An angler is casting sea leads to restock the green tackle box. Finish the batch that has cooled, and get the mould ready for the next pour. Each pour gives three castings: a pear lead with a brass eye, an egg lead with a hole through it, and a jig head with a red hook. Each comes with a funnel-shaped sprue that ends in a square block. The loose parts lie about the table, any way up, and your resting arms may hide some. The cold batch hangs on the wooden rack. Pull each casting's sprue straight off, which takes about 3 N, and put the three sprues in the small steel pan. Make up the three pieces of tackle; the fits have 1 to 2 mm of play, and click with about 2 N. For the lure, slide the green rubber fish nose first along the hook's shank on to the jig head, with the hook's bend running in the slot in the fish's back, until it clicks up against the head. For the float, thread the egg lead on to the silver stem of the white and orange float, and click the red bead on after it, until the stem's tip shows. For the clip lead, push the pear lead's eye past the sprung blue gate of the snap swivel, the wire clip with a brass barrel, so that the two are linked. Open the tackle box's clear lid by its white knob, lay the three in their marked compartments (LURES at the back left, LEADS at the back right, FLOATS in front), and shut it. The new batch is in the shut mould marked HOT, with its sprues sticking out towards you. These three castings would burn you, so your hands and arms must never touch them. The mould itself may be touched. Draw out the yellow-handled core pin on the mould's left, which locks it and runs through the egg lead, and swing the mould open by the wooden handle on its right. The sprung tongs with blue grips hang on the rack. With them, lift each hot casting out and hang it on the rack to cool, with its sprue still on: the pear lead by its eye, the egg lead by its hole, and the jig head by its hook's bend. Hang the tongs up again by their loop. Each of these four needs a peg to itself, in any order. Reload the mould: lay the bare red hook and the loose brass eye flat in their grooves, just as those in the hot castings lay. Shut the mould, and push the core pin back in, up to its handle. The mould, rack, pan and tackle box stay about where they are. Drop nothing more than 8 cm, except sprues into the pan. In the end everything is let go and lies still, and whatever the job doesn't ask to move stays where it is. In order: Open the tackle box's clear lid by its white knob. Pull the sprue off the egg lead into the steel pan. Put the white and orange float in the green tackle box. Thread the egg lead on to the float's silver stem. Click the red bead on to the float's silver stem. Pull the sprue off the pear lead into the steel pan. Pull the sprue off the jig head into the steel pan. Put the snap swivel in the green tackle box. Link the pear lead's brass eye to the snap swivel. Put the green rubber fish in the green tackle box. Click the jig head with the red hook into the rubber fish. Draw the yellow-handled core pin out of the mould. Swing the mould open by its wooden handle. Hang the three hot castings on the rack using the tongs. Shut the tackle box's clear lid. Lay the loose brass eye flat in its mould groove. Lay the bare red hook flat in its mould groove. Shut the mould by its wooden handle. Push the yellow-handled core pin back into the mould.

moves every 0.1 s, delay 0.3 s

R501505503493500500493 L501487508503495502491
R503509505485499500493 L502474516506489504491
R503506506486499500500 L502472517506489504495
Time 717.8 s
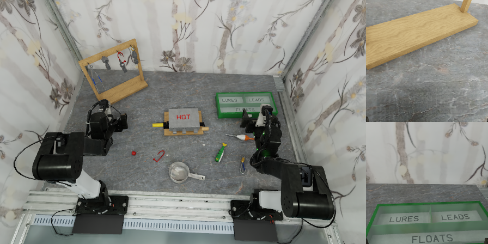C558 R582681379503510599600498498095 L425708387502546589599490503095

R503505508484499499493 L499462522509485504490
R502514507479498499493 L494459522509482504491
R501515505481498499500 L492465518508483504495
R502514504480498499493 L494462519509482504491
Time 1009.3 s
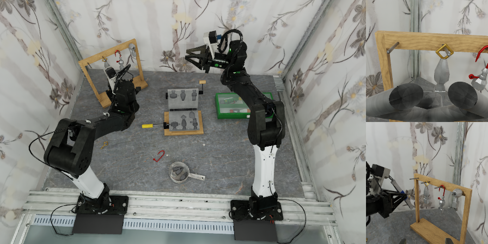C558 R506638414402492515515499599031 L426665406443508582582496558020

L481526490476502488490
L482525494479502490490
L488523497484502493490
L491521501489501496490
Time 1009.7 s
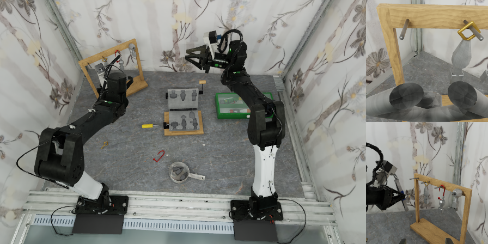C558 R506638414402492515515499599031 L420669404448533579583497556020

L493519504492501498490
L492516507494500500490
L490515509496499501490
L490514510496499501490
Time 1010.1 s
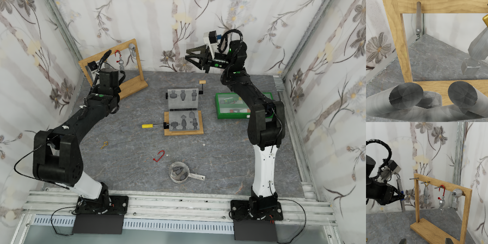C558 R506638414402492515515499599031 L417671403453546575584497554020

L489513510497499501490
L489510511497499502490
L491509508498499502490
L494508507498499502490
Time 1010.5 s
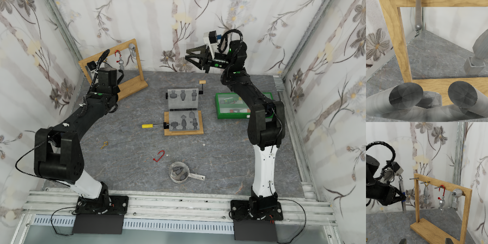C558 R506638414402492515515499599031 L415673405454548575584497554020

L495508506498499502490
L495508505498499502490
L495508505498499503490
L494509505498499503490
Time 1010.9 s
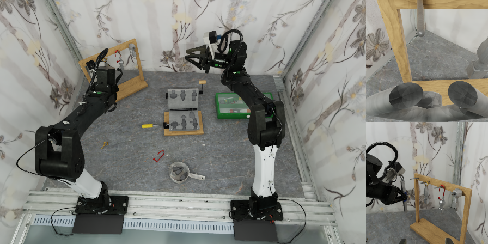C558 R506638414402492515515499599031 L414673406454549574584497554020

L495507504498498502490
L495503502
L497498501
L497497499
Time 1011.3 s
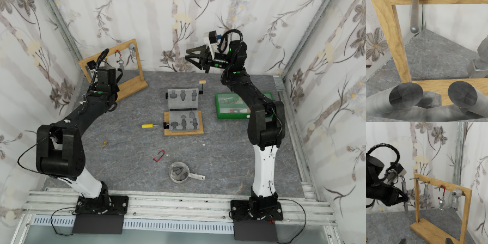C558 R506638414402492515515499599031 L414675407454550574584498554020

L497498499
L498500499
hold
hold
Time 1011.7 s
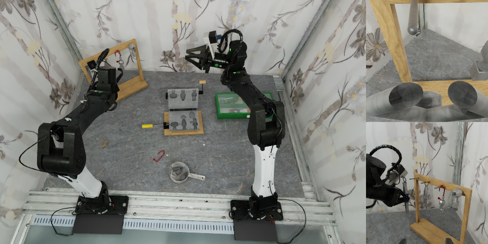C558 R506638414402492515515499599031 L413675408453550573584499555020

hold
hold
L497501503
L494502506500499500490
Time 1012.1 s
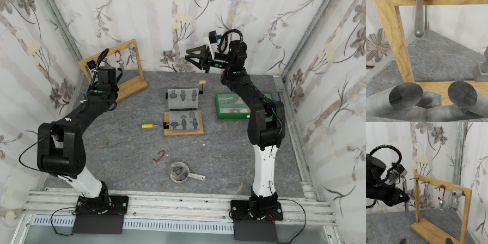C558 R506638414402492515515499599031 L413675407452549573583499555020

L493503508
L496504506
L497503506499499500490
L496502506
L495502507
L493505505499499500490
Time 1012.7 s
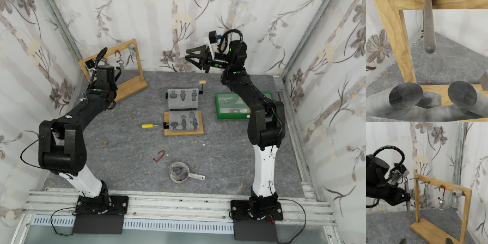C558 R506638414402492515515499599031 L411676409451549572582500557020

L496504504
L499503504
L501501502
L501501502
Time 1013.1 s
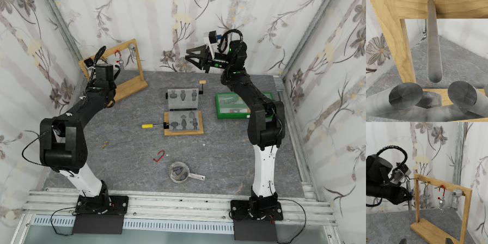C558 R506638414402492515515499599031 L409676411449549571581500558020

L501501501
L501502501
L501502501
L501501501
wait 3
L497501506500499499490
L494502509
L493503511500498499490
L495503506
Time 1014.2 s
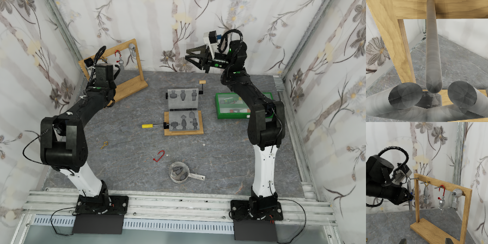C558 R506638414402492515515499599031 L408677412449549571581500558020

L497502505
L497501505
L496501506500499500490
L495502507
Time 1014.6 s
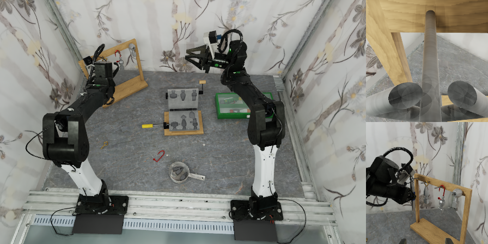C558 R506638414402492515515499599031 L406677415448549570580500560020

L495502507500498500490
L496501505
L498500502
hold
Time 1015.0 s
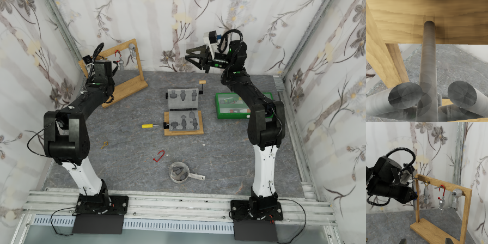C558 R506638414402492515515499599031 L405678417447549569580500560020

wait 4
L499500499500499500524
L499500499500499500524
L499500499500499500519
hold
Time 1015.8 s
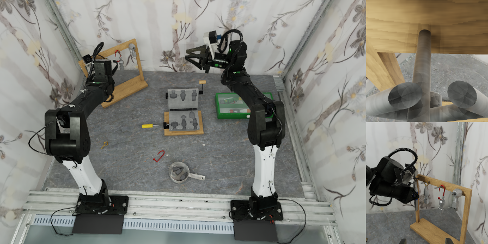C558 R506638414402492515515499599031 L405678418447549569580500561022

hold
hold
hold
hold
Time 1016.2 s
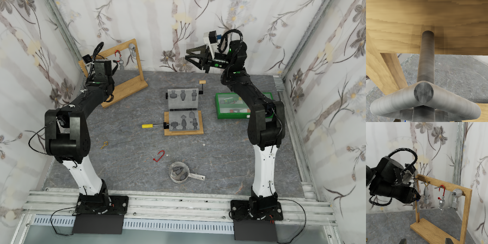C558 R506638414402492515515499599031 L404678418447549569579500561043

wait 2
L509498489
L519496478
L526495468499501500500
L531492461
L522495461497506499500
L511503461494509499500
L504515462489514499500
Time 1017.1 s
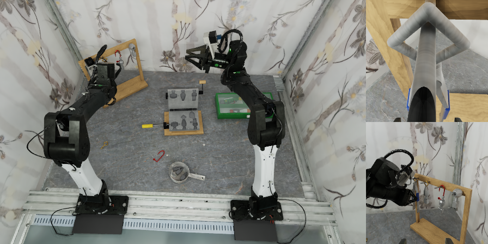C558 R506638414402492515515499599031 L409678413447550568579501561043

L503522464485519499500
L503524466484522499495
L506525466483525499495
L509525466483527499495
